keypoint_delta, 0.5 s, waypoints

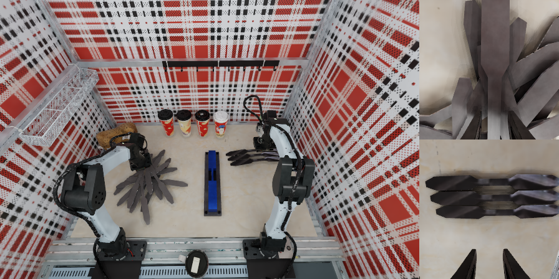R 255 737 550, -2 97 23, 100 0 10, 31. L -345 826 509, 0 96 27, 94 -9 33, 29. Camera 883, 0 76 64, 100 1 0

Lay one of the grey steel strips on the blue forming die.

R500500500504500500495500499 L500490501474502491529497510
